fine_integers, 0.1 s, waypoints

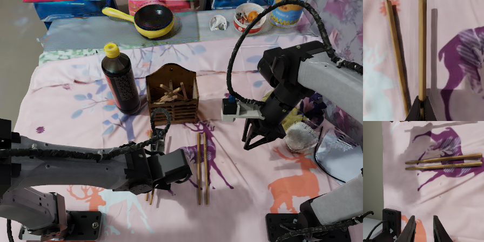R 182 -157 138, -35 42 -84, 92 0 -38, 25. L 142 74 27, 39 -4 -92, -14 -99 -1, 7. Camera -89 -3 733, 48 1 -87, 1 -100 -1
18248,-15709,13757,-18903,-17338,-354,2520,14196,7443,2686,30574,-2158,6273,703

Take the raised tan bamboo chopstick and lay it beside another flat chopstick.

18216,-15804,13623,-18996,-17251,-205,2620,14640,8025,1529,30881,-13,6578,0
